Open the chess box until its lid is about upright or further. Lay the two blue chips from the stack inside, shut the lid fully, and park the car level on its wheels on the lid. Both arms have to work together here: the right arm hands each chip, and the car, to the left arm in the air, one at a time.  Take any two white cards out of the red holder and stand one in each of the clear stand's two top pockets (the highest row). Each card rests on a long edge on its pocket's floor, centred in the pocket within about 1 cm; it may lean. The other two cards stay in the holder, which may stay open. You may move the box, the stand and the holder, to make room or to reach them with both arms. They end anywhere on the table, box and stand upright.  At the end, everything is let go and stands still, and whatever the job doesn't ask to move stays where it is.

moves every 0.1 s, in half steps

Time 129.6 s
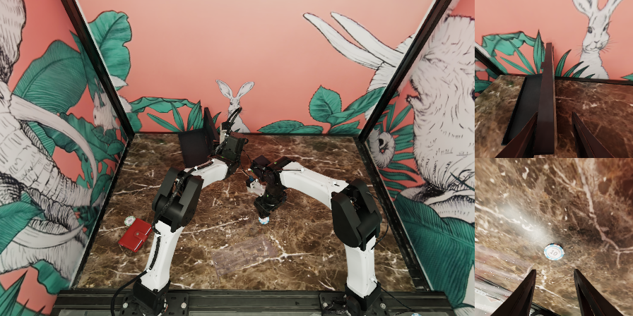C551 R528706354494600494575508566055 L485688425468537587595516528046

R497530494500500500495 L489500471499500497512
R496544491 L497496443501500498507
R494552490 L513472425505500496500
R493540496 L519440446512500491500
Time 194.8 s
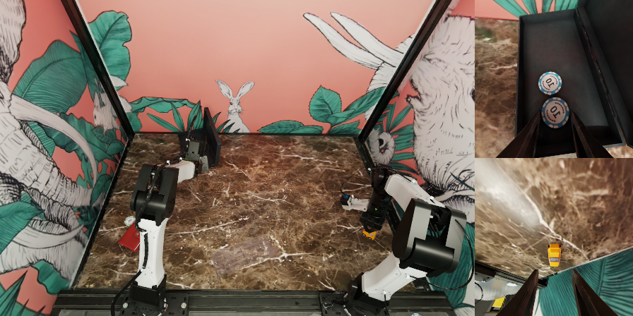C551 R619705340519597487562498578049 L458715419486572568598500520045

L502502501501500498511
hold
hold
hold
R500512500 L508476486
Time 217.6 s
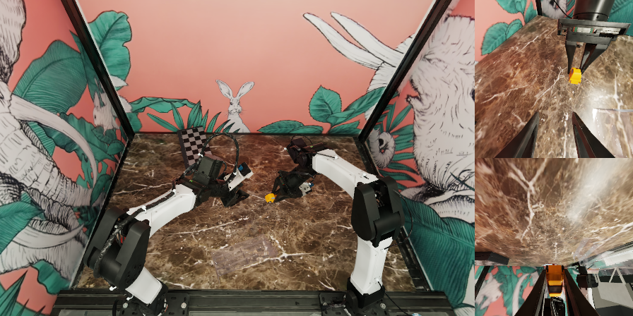C551 R540696364448584484526498404026 L509683362572561533544497410047

L539492476501522494500
L539494476501522494500
L536496481501520494500
L531496485501518494500
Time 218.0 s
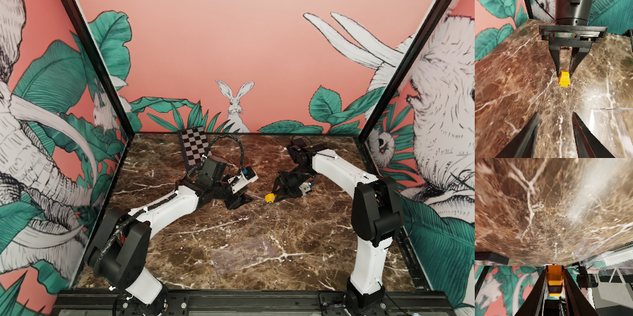C551 R540696364448584484526498404026 L513683359575559529538497407047

L530496487500516496500
L530498487500516496500
L532498488500516496500
L527496492500514496500
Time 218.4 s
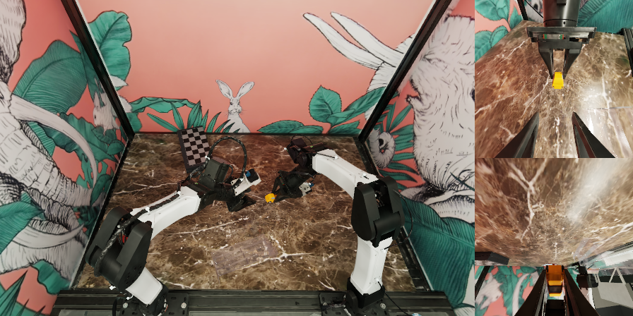C551 R540696364448584484526498404026 L515683357576559525533497406047

L522494498500510496500
L518492501500508496500
L517492503498508495500
L517492503498508495500
L517492503500508496500
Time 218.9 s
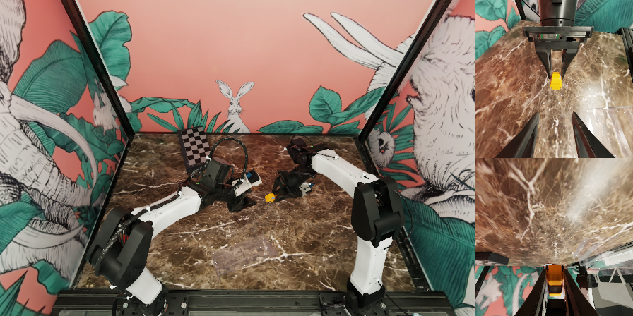C551 R540696364448584484526498404026 L516683356577559524532497405047

L517492503500508496500
L517492503500508496500
L517492503500508496500
L517492503500508496500
L517492503500506496500
L517492503498506495500
L517492503498506495500
L516492504498506495500
L528500507499508493500
L540506511499510493500
L549512514500510491500
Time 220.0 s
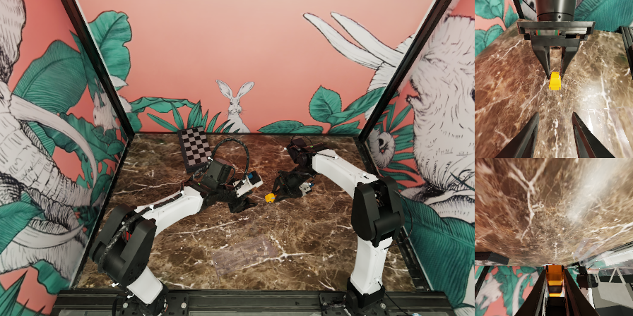C551 R540696364448584484526498404026 L517686356577560522531496405047

L555508517504510489500
L546496517504508489500
L545492518505506487500
L543490517503506486500
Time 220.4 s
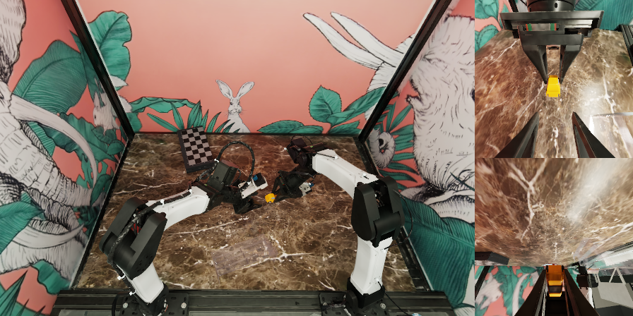C551 R540696364448584484526498404026 L521689357578559521528497404047

L543494517502506488500
L536492513501506489500
L534490512501506489500
L534490512501506489500
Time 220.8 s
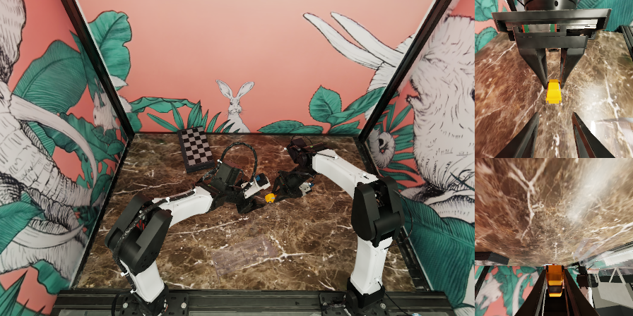C551 R540696364448584484526498404026 L524690358579558521527497404047

L536492513501506489500
L537496512501506489500
L537496512501506489500
L531492511500506491500
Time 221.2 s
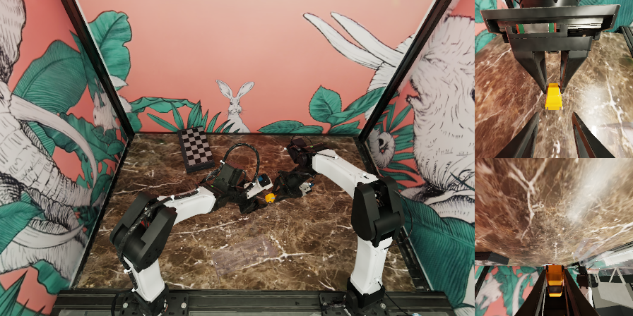C551 R540696364448584484526498404026 L526691359580557521527497404047

L526488510500504491500
L522486510500504491500
L521486507500504491500
L521488507499504493500
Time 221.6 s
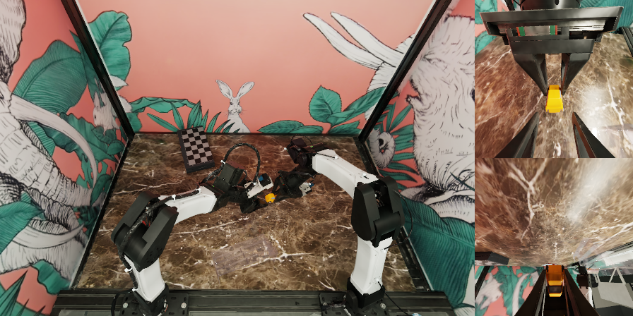C551 R540696364448584484526498404026 L527691359580556521527498404047

L521488507499504493500
L519488506499504493500
L519490506499504493500
L519490506499504493500
L519490506499504493500
L519490506499504493500
L519490506499504493500
L518490505499504493500
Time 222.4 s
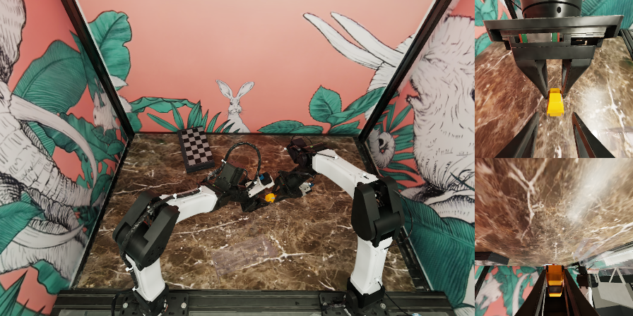C551 R540696364448584484526498404026 L528691360581555520526497404047

L512494502500504496500
L507496499
hold
hold
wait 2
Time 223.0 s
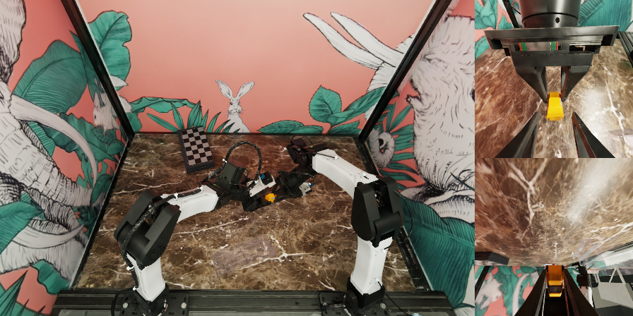C551 R540696364448584484526498404026 L529690360582554520525497403047

hold
hold
hold
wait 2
L503504502499498502511
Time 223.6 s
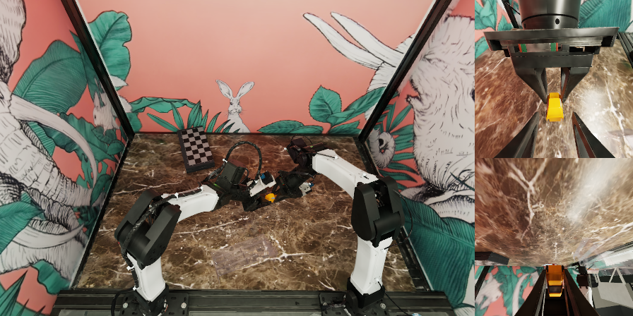C551 R540696364448584484526498404026 L529690360582553519525497403047

L505508503499498502511
L509512505501496503506
L509516505500494504500
L505512507501494503500
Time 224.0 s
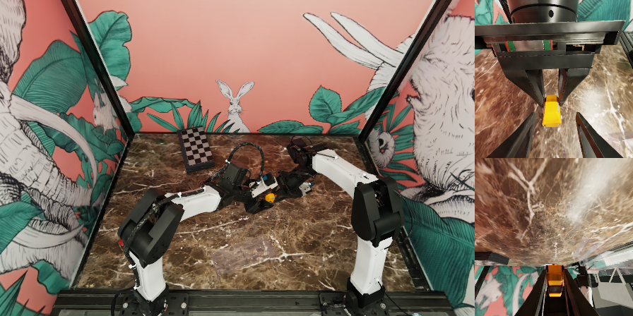C551 R540696364448584484526498404026 L531692359582554518524496403057

L501506510501494503500
L496502511501492503500
L495500513503492502500
L494502510502494504500
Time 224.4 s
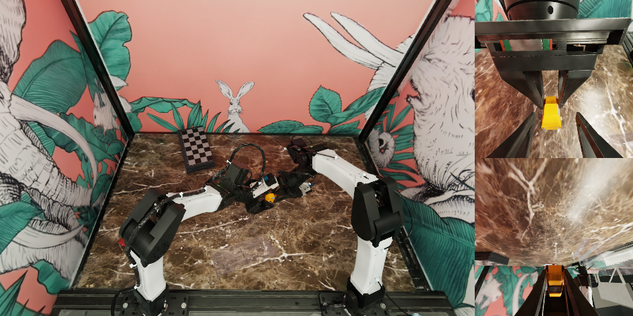C551 R540696364448584484526498404026 L532692359582554518524496403057

L494502510502494504500
L495502509501494503500
L495504509501494503500
L493504508501494503500
L493504508501494503500
L493504508501494503500
L493504508501494503500
L493504508501494503500
L493504508
L494502506
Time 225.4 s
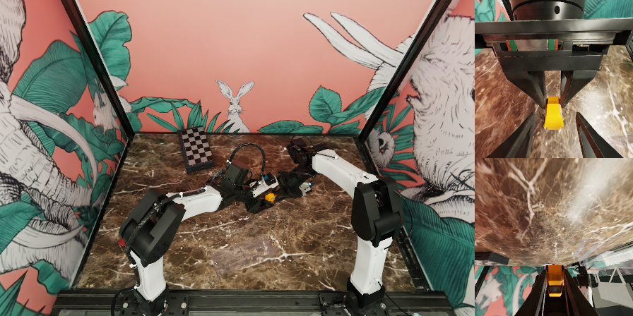C551 R540696364448584484526498404026 L532692360581554520526496403057

L496502502
hold
hold
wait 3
L497502501502500501495
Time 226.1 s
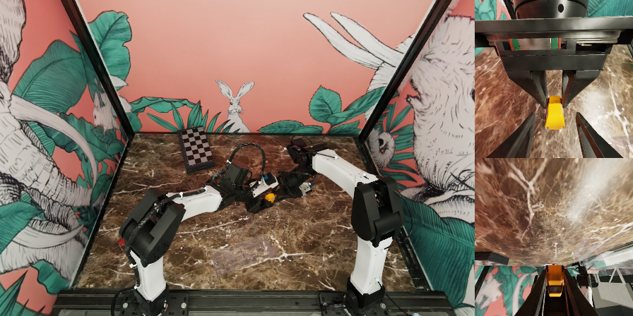C551 R540696364448584484526498404026 L532692360581555521527497404057

L498500499500500500495
L498502499500500500490
L498502499500500500490
L498502499500500500490
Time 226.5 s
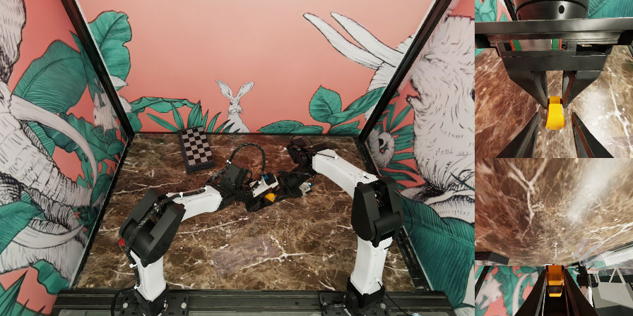C551 R540696364448584484526498404026 L532692361581555521527497404044

L499502497500500500490
L499502497500500500490
L498502496499500502490
L498504496499500502490
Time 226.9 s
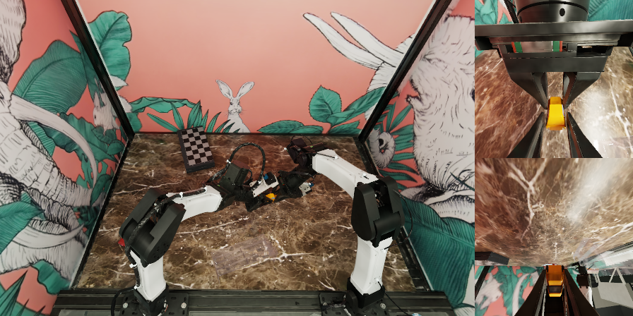C551 R540696364448584484526498404025 L532692361581554521527497404029

L498504496499500502490
L498504496499500502490
L497504498499500502490
L497504498499500502495
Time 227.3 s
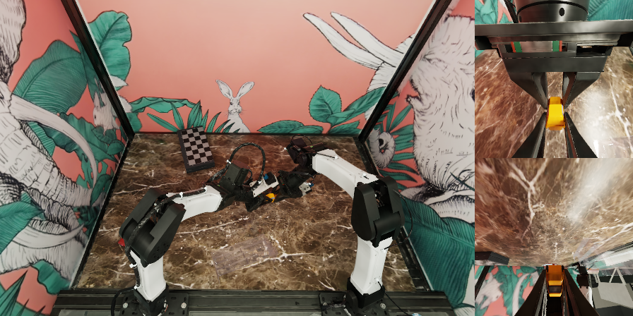C551 R540695364448584484526498404025 L532692361581554521527497404025

L497504498499500502495
L498504496499500502495
L498504496499500502505
L498504496
L497504498
L497504498
L497502498
L498502496
L498504496
L497504498
L497504498
L497504498
L498504496
L498504496
R500500500500502500529 L497504498
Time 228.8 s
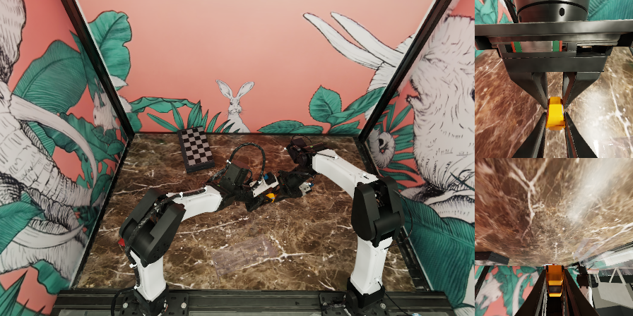C551 R540696364448584484526498404025 L532692361581554521527497404025

R500500500500502500529 L497504498
R501500503500500500517 L498502496
L498502496
L498502495
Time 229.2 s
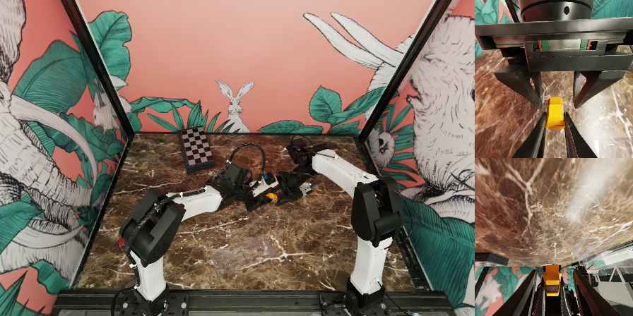C551 R540696363449584483526496404053 L532692361581555522528498404025

R499500506 L498502495
R499500506 L498502495
R499500506 L498502496
R499498506 L498502495
R499500506 L498502495
R499500506 L498502495
R499500506 L498502495
R499500506 L498502495
R499500506 L498502495
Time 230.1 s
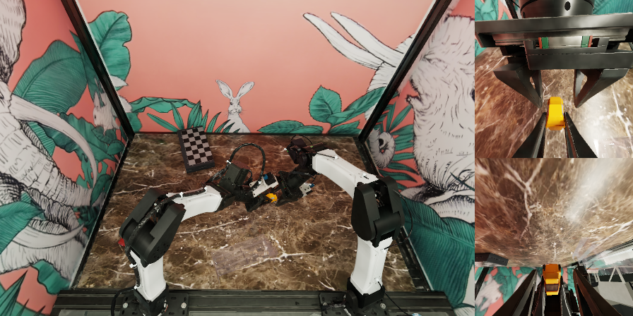C551 R540696363449584483526496404053 L531692361581555522528497404025

R499500506
R499500506
R499500506
R500500504 L500496500
